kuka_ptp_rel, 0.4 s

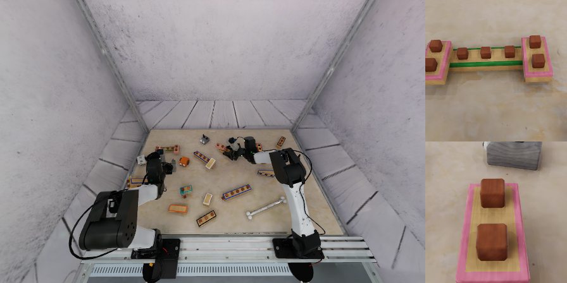R joints 17 141 87 23 -42 -22, 532 -32 23, 42 81 -40, 89 -46 0, 58. L joints 3 87 26 35 -4 2, 396 337 103, 89 12 -44, 10 -99 -7, 92. Camera -43 62 784, 65 0 -76, 0 -100 0

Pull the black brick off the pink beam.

R: PTP_REL {A1 0.01, A2 0.01, A3 0.04, A4 0.13, A5 0.23, A6 0.06}
R: GRIP(0.0)
L: GRIP(57.4)
